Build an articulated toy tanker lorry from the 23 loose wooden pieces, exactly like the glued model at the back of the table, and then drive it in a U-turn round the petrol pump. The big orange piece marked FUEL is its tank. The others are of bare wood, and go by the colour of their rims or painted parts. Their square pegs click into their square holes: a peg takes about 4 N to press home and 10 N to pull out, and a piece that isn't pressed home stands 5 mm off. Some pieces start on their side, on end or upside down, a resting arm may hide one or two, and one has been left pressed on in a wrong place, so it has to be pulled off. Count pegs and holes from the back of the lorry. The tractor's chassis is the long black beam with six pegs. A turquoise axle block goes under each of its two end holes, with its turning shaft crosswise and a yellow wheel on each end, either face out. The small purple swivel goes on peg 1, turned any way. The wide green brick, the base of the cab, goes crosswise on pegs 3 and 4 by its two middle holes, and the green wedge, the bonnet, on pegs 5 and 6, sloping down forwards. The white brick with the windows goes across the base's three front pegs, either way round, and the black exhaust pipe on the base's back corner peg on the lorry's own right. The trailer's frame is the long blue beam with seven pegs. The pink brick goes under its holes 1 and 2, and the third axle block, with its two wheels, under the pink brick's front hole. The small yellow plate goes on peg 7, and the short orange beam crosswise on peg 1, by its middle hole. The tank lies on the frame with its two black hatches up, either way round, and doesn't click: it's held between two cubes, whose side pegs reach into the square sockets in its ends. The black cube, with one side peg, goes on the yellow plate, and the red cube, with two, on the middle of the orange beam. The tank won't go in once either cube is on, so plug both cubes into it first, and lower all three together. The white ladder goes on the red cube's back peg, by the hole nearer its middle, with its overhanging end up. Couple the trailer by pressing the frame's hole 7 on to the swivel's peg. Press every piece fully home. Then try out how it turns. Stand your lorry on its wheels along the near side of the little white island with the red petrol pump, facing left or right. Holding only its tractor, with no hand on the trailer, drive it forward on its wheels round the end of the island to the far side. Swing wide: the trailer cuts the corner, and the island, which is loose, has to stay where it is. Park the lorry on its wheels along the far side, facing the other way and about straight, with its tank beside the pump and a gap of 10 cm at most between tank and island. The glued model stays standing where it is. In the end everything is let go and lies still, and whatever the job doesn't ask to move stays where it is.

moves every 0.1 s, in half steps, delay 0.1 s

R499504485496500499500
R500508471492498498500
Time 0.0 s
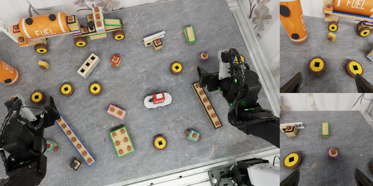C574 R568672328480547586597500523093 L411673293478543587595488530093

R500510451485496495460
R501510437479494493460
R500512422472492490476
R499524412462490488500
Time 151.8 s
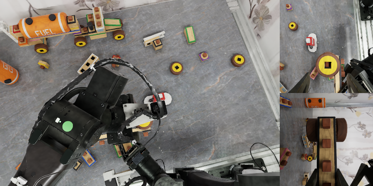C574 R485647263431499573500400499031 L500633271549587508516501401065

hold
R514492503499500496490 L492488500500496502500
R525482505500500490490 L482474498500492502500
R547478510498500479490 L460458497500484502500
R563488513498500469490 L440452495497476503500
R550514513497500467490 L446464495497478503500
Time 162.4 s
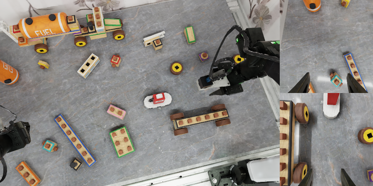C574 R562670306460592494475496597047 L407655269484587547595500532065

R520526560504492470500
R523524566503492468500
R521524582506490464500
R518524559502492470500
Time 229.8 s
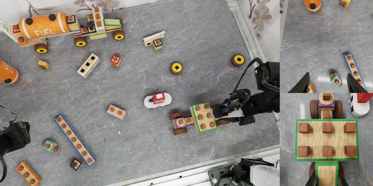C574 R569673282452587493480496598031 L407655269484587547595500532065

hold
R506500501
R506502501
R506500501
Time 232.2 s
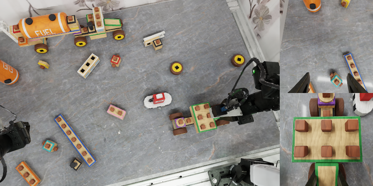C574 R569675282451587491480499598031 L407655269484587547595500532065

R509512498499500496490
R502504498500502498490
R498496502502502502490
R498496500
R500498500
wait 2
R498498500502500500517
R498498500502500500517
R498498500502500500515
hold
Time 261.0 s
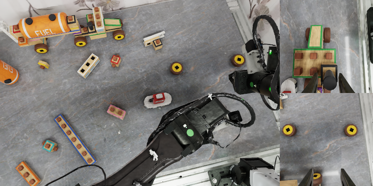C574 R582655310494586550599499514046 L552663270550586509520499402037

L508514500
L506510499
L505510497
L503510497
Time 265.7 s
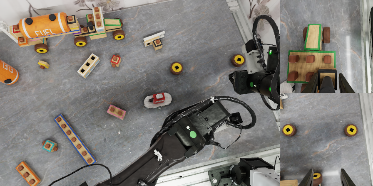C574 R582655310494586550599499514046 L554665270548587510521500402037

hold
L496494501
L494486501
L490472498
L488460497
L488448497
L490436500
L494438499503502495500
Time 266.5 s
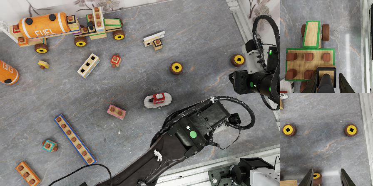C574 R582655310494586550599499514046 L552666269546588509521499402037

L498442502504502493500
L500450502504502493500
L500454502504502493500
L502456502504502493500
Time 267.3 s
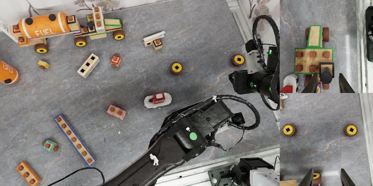C574 R582655310494586550599499514046 L552658268548587510521500402037

L500504502
L498512502
L498514500
L500514500
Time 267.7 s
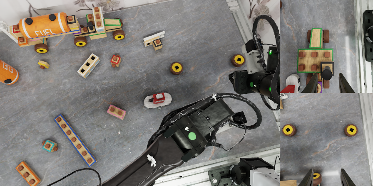C574 R582655310494586550599499514046 L552656269549587510520500402037

L500512500
L500512500
L500512500
L500512500
L500512500
L491502504
L480490506500498502500
L455490519500494502500
L433490528500490500500
L416490537502488500513
L419478544505488495513
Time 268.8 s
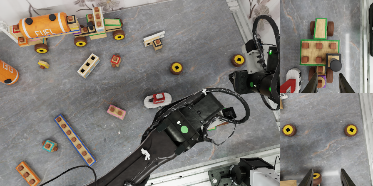C574 R582655310494586550599499514046 L544660272545589509524498403040

L433468545508490490508
L438474542510490490500
L436480539508488491500
L434484541508488491500
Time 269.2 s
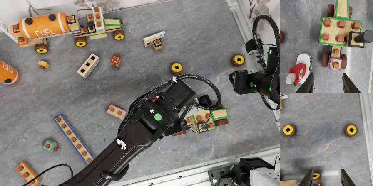C574 R582655310494586550599499514046 L530661279543589512532497405050

L459480530508492491500
L456480532510492492500
L454480533510490492500
L439484538510486492500
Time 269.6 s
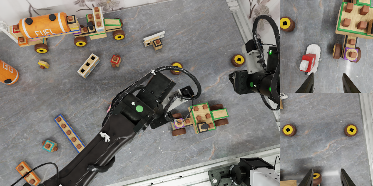C574 R582655310494586550599499514046 L521663284543589515539497408050

L452480533510488494500
L452480533510488494500
L452480533510488494500
L439484538510486494500
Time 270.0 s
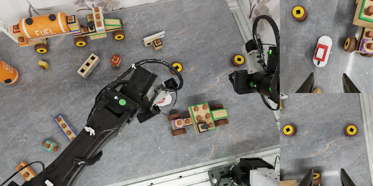C574 R582655310494586550599499514046 L511664290541589519546498411050

L450482532510488494500
L450482534510488494500
L450482532510488494500
L439484538509486496500
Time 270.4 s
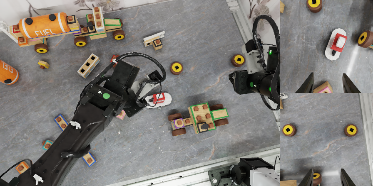C574 R582655310494586550599499514046 L501666295540589523554498416050

L451482530509488496500
L450482532509488496500
L448484532509488496500
L437486538509486496500
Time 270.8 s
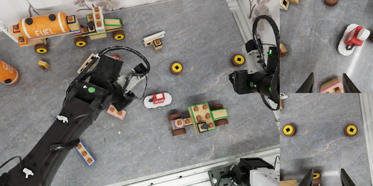C574 R582655310494586550599499514046 L492667301538589527560498420050

L449486530507488497500
L451488530507488497500
L451492530507490497500
L439494538507486497500
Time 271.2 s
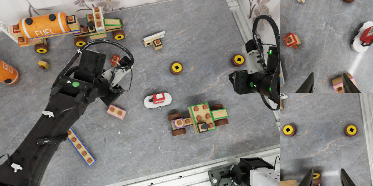C574 R582655310494586550599499514046 L481667306536588530567498426050

L450494534507488497500
L449498536504490499500
L451502539504490499500
L439506546504488499500
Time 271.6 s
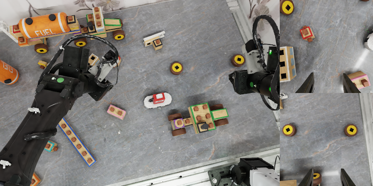C574 R582655310494586550599499514046 L471667310534588534573499431050

L451504537504490499500
L450502540504492499500
L452500543506494499500
L449500546506492499500
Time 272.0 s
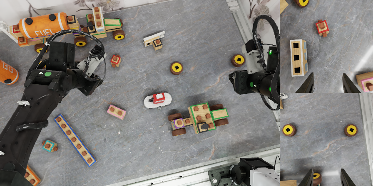C574 R582655310494586550599499514046 L462668316531588536577499436050

L439506544504490499500
L446508540502492498500
L458508536
L477504524
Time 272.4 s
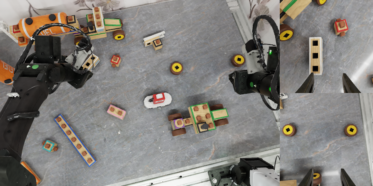C574 R582655310494586550599499514046 L451670322529587540581500441050

L486508515500500498500
L491512512
L491516514500500498500
L488514518
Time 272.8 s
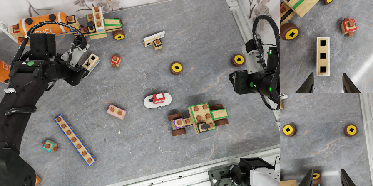C574 R582655310494586550599499514046 L448672324529587540582499442050

L490508516502498500500
L498506518
L503506517
L504512517
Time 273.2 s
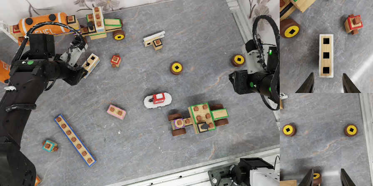C574 R582655310494586550599499514046 L447674325529588539582498443050

L504514517
L505508515
L503504513
L504500511
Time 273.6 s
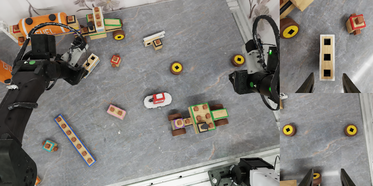C574 R582655310494586550599499514046 L447676326529587539582498443050

L504500511
L504500509
L504500509
L504502509
L505500507
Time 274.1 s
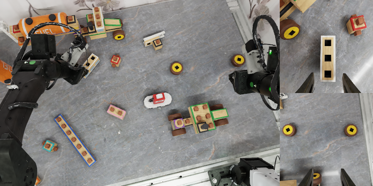C574 R582655310494586550599499514046 L447676327529587540582499443050

L503500505
L501496504
L500496502
hold
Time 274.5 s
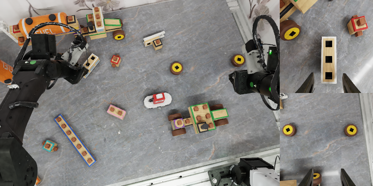C574 R582655310494586550599499514046 L447676327529587540582499443050

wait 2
L503514503
L505524503
L505528505
L508532502
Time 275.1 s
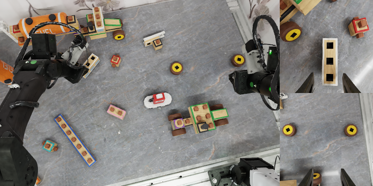C574 R582655310494586550599499514046 L447677328529586541582500443050

L506532499
L506530499
L507532497
L504530493
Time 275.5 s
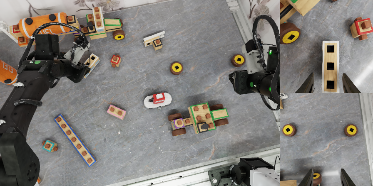C574 R582655310494586550599499514046 L447679330529586542582500443050

L506530493
L504532491
L504532491
L504530489
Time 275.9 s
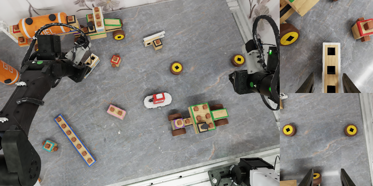C574 R582655310494586550599499514046 L448681331529586543582501443050

L503524486
L503520486
L503520486
L501520486
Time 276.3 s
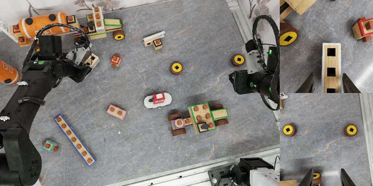C574 R582655310494586550599499514046 L448682331529586543582501443050

L501518488
L500512492
L501506496
hold
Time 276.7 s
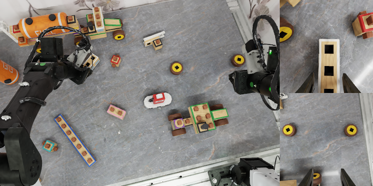C574 R582655310494586550599499514047 L448684329528587541582500443050

hold
L500500500500500500460
L500500500500500500460
L500500500500500500467
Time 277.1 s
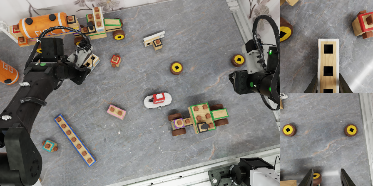C574 R582655310494586550599499514046 L448684329528587541582500443032

L500500500500500500470
L500500500500500500470
L500500500500500500470
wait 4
L500484500
L500468500
L506450501506492493490
L514434503509484486490
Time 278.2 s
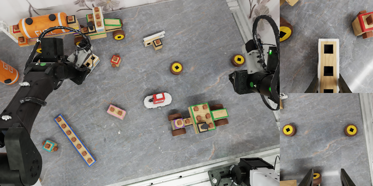C574 R582655310494586550599499514046 L448684329528587541583499443031

L527422506515478477490
L541408511521472468490
L551398521529470461490
L555394530532470456490
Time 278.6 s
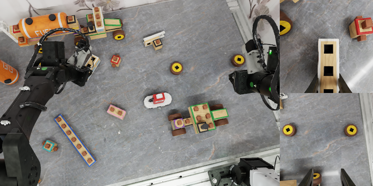C574 R582655310494586550599499514046 L451682327530585544588493453031

L554396534533470452490
L552398536533472450490
R486496507503500505500 L550398535532474447490
R473492513504500511500 L550394533532476447490
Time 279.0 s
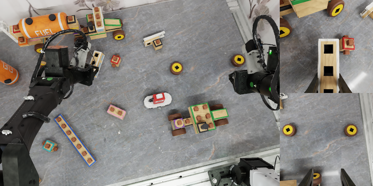C574 R582655310494586550599499514046 L458678328537575555592479467031

R455486521508502520500 L550390535532478446490
R442482531511504527500 L550388533533480444490
R430478538515504536500 L551386531531484441490
R423476545517504545500 L547386529531486441490
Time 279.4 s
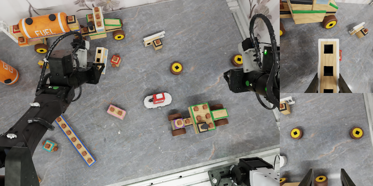C574 R577654312488584553599505514046 L464674329545562564589459478031

R422474547516504550500 L547382529531490441490
R421476544515502554500 L547382527529492441490
R420482540511500555500 L548382525529494441490
R421482536510498557500 L548386523525498440490
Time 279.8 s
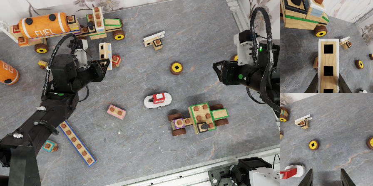C574 R566650318472575560596525513046 L470669331553546571577439483031

R421480536508494557500 L547396518523502440490
R423476537508492559500 L546404516519504439490
R423474537506488559500 L545420512515508440490
R423472535506484559500 L547428508513510441490
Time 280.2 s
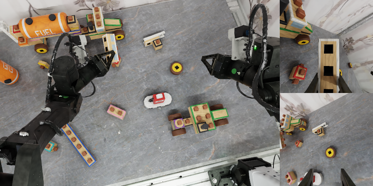C574 R556649323454564562586548514046 L477660334561526575558421480031

R421470532504482556500 L548424506512514443490
R422470530502478556500 L548416504512516443490
R420468530500476555500 L550406505512518443490
R422466528498474555500 L549398509514520444490
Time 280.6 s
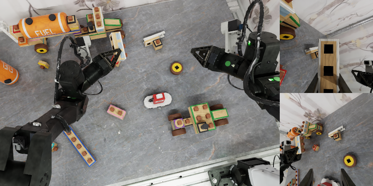C574 R546647328436549559570569519046 L483658334568512572535408482031

R420458528499470553500 L551392509516522446490
R420448530499468551500 L550392507515524450490
R417440535502464549500 L546398504511522457490
R415440533500462547500 L543404501510522461490
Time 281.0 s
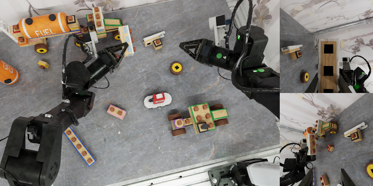C574 R535646333420535549549584521046 L491651336575495566510402481031

R416444531497462542500 L537412500511518470490
R417448525496462538500 L533422499512516474490
R422452522495464532500 L521438498512512482490
R431460518496468526500 L511448498513508488490
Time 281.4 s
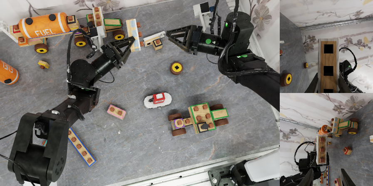C574 R523640339408519534528593524046 L497644337578484560494402482031

R446472511496474520500 L502456498514504493490
R456480507497478514500 L500458498513502495490
R462488504497482512500 L500458500515502497490
R466490505498486508500 L500460500515502497490
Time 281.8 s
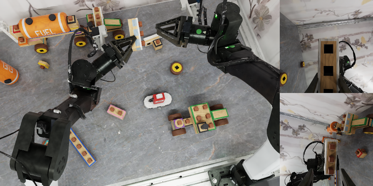C574 R514636342403511523517596524047 L498643337579482559491402483031

R471496504498488508500 L500464500515500499490
R476496505501490506500 L498474500511500498490
R478498506501492504500 L498488500
R478500506502494502500 L498492500
